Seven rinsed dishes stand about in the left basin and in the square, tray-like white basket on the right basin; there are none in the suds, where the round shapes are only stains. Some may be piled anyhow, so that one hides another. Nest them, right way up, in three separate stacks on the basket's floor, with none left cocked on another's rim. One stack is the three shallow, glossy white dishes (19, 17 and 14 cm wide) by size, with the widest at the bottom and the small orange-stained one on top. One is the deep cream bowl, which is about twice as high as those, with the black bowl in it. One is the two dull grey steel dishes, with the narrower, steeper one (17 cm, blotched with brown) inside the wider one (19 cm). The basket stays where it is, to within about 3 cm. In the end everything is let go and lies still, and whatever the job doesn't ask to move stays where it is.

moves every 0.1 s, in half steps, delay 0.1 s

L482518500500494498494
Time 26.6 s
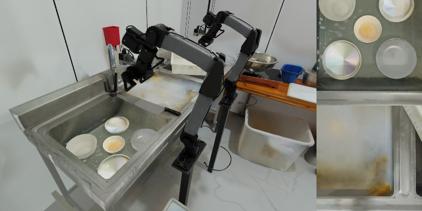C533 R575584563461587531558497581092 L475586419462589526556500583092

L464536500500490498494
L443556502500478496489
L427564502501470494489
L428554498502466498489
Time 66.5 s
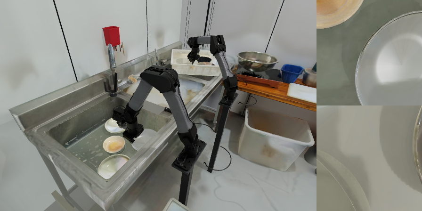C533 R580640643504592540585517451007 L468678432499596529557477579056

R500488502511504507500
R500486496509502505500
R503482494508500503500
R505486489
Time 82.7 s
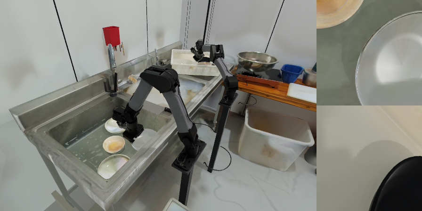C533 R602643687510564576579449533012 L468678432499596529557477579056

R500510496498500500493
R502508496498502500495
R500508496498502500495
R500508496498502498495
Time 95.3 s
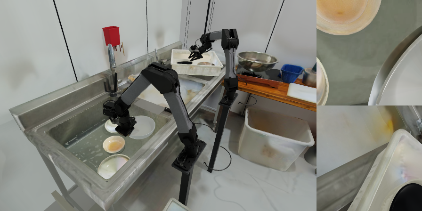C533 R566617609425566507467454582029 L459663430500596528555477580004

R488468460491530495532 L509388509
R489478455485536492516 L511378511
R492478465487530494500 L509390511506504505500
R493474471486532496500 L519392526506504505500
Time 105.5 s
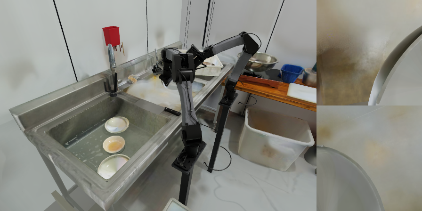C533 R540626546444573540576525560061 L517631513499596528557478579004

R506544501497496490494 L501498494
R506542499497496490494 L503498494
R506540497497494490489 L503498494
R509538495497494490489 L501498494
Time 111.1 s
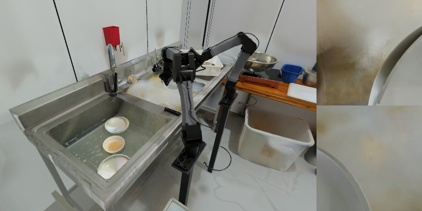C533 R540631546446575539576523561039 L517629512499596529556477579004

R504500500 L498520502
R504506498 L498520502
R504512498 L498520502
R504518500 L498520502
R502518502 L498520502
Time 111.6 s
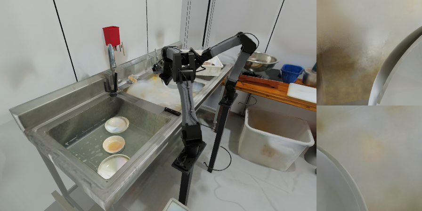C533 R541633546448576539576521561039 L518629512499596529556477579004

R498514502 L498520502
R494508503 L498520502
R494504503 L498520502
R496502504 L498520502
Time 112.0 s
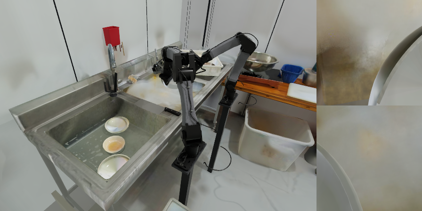C533 R541635546447576538576522561039 L517629512499596529556477579004

R498502502502502502494 L500518502
R500500502502502500494 L500518502
R502502504502502500489 L500518502
R505502507502504498489 L500520502
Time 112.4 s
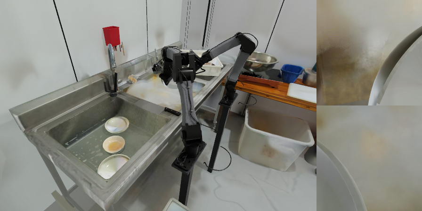C533 R540635545445575537575524562030 L517629512499596529556477579004

R507504507502504498489 L500520500
R509506507504504496489 L498520500494500499500
R511506509505506494489 L498520500494500499500
R515508510505506494490 L500520500494500499500
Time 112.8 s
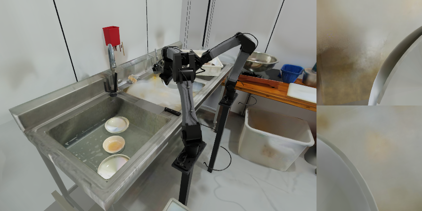C533 R539634545444574536574526563018 L518629512499596530557476579004

R515508510505506494494 L500520500494500499500
R515508510505506494494 L500520500494500499500
R515508510505506492494 L498520500494500499500
R515508510505506492504 L500520500494500499500
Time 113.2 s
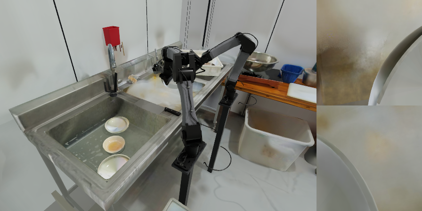C533 R539635545444574536574526562017 L518629512499596529557476579004

R515508510505506492500 L498518500494500499500
R515508510505506492500 L500518500494500499500
R515508510505506492500 L498518498494500499500
R513508509505504494500 L500518498494500499500
R513508508505504494500 L500518498494500499500
R513508508505504494500 L500518498494500499500
R513506508505504494500 L498518498494500499500
R513506509505504494500 L498516498494500501500
R511504507505504494500 L498516498
R511504507505504494500 L498514498
R511504507505504494500 L496514496
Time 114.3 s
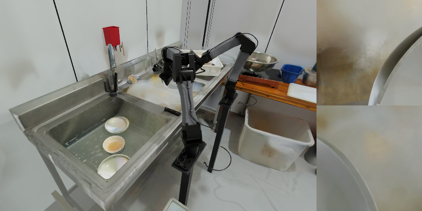C533 R539635545444575537574525562017 L518629512499596529557476579004

R511504509505504494500 L496514496
R511504507503504494500 L496514496
R511504507503504494500 L496514496
R509504507503504494500 L494514495
R509504507503504494500 L496512496
R509502507502502496500 L496510496
R509502507 L498508496
R509502505 L496508496
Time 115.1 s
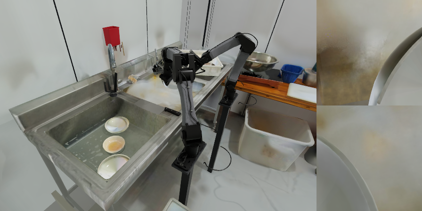C533 R540635545445575537575525562017 L518630513500596529557476579004

R508500505 L497508494
R508502505 L497508494
R508500505 L499508494
R508500505 L499508494
R508500505 L497508494
R508500505 L497508494
R508500505 L497506494
R508500505 L497508494
R508482505 L497508494496498500537
R508466505 L499506494496498500537
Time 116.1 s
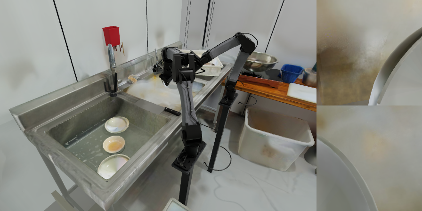C533 R541636546447575538576523561015 L518630513500596529557477579019

R502462502502500500504 L499482488496500502521
R478446502500500514504 L500458478
R462436502499500524500 L491448455494500499500
R455432503501500526500 L479448431492498499500
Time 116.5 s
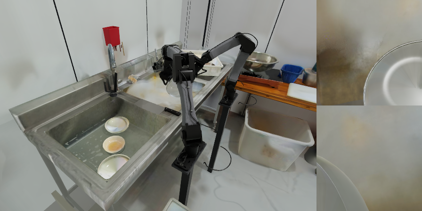C533 R547640546457581539578512561013 L518624514499595532557474578040

R451432503501500528500 L475454421490500499500
R449430502501498530500 L460466411492500499500
R450432500499498530500 L452488406492502499500
R450432500499498530500 L448510404492504499500
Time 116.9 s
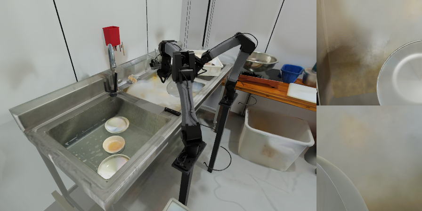C533 R547640546457581539579512561013 L512619503498596529555477580040

R450432500499498530500 L460512429496504500500
R458426513499500530500 L458512441502510500500
R465418524499500530500 L458510445504514500500
R476418534499500528500 L451516436504518498500
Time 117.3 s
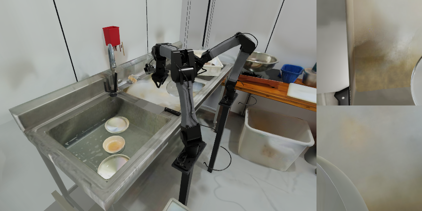C533 R546637548456580541579513559012 L504623492500597525555480581040

R479432524497498524500 L457508449504516498500
R491434529498498522500 L462512447504524496516
R498430540498500520500 L464514446502534496516
R506420555500502522500 L459522433501540494508
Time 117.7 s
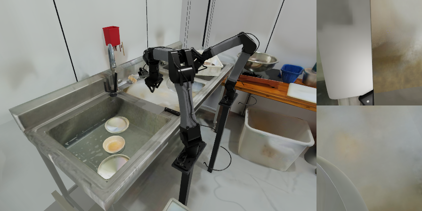C533 R550633555457579543582514556012 L495626484503597524560479577055

R505414561501502524500 L459520433501542492500
R506414559501502524500 L467520436499544492500
R506416557500500522500 L477524437497546490500
R496426538500496520500 L494524449495538489500
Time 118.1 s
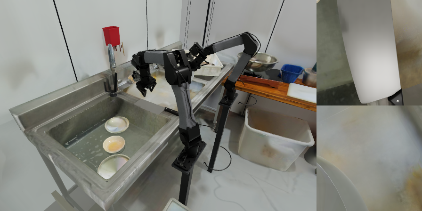C533 R557626568459578547586515549012 L485628476507596526572477566055

R496426540502498520500 L496532447491538487500
R499426542502498520500 L494538445488538485500
R508420557504502523500 L489542440486540482500
R499426546504502523500 L494532449490532485500
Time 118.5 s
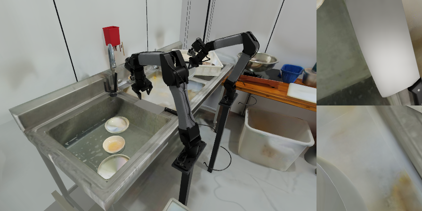C533 R562621576461578550589516544012 L480631469512597522581477555055

R495430544504500521500 L496528449490534485500
R497430548504500521500 L496524449490536485500
R503428561504504521500 L488528444490540483500
R498440552504502519500 L498528449490532483500
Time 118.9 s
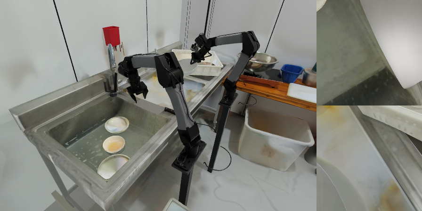C533 R567614585463575554591517538012 L474633464516597518588478543055

R494444550504502519500 L500528446488532483500
R498444552502502518500 L502526446488536483500
R505436567504506519500 L492528443486538482500
R498438556506502519500 L498526445486530484500
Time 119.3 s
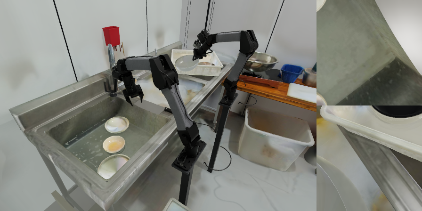C533 R573609594467575557594518530012 L469635459520597514593477530055

R496442556506502519500 L501528440484532484500
R500446558506502517500 L501526436481534486500
R508444573506506517500 L491528433481538486500
R502448559508504517500 L497526439481530486500
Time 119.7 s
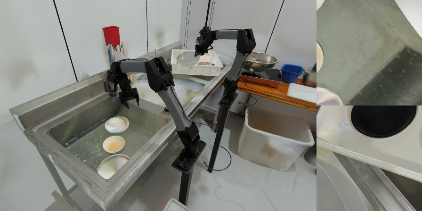C533 R578605603471574561596518523012 L464638454522597508596477517055

R501450561508504519500 L499528436483532486500
R501452564508504519500 L499526434483534488500
R511450582510508519500 L492528431483538490500
R503454567510504517500 L497524439485530490500
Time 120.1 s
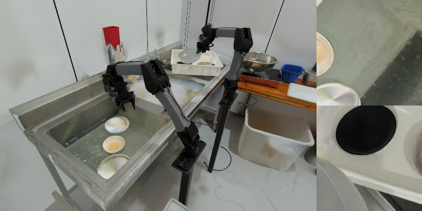C533 R584602613475573563597519515012 L459640448521598503598479504055

R503456567512504517500 L497526437483532490500
R502458573512504517500 L497526437481534490500
R513458586512508517500 L489530432481536490500
R506460573512504517500 L497528437481530488500
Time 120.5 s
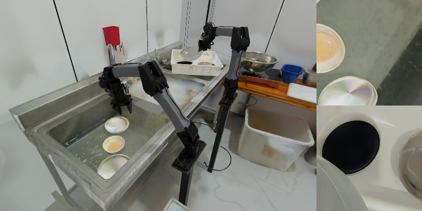C533 R590601622480573566598519508012 L454643443518598497598482491055

R506464571514506516500 L497528435479530488500
R506466577514506516500 L495526433479532488500
R512466592516510516500 L490528430477536487500
R509464580516508516500 L499526436479530486500
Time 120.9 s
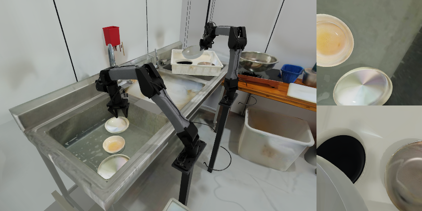C533 R595602632484573567598519502012 L449645437515598491596483479055

R513470580518508516500 L497528433477530485500
R515468586520510516500 L498528431477532485500
R519468603522514517500 L490530426475536485500
R512464590524512517500 L497528433478528483500
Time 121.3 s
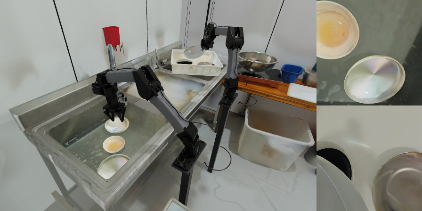C533 R601605640489573567598519496012 L444648431512598484593483467055

R514466590524512517500 L493530433478530483500
R516466594524514517500 L492532431476532481500
R524466609527516515500 L486536426476536481500
R516466592527512515500 L497530433478530481500
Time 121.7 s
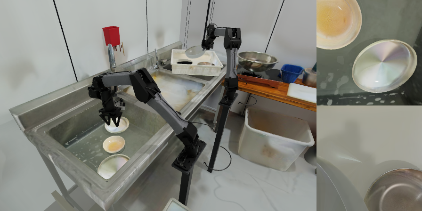C533 R606608650493572569597520489012 L437651425509597477588482456055

R520470591525514515500 L496536429476530479500
R522470595525514515500 L488540428478532479500
R526468610527516515500 L479550421476536479500
R521472587523512513500 L494544429478528479500
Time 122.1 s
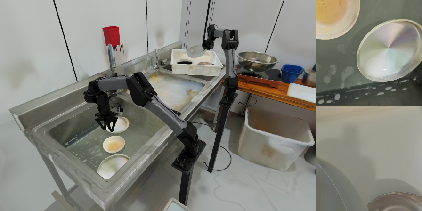C533 R611610661497570571596521483012 L431655419508595471581477446055

R523478583521512512500 L493552433482524482500
R525480585521512512500 L487558438485520486500
R529480598523514513500 L481574437487518487500
R524486575517512512500 L490566445487514487500
